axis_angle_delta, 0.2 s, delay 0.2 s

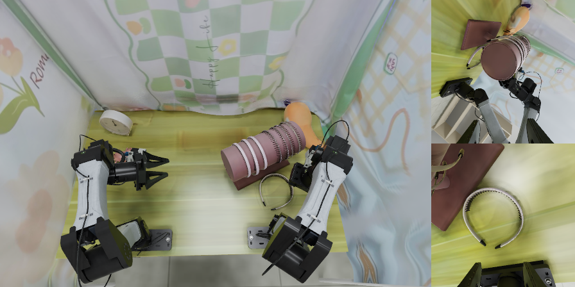R 153 -295 130, 12 15 -98, -38 -91 -18, 42. L 184 127 225, 23 -91 -35, 58 -16 80, 48. Camera -111 -38 954, 46 1 -89, -2 -100 -2

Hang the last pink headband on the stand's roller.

right position: -1.4 -0.9 -2.4; rotation: -0.41 0.53 -0.74 16.8; gripper: 4.3
left position: -0.5 -0.3 1.1; rotation: -0.33 -0.94 0.05 13.4; gripper: 4.8
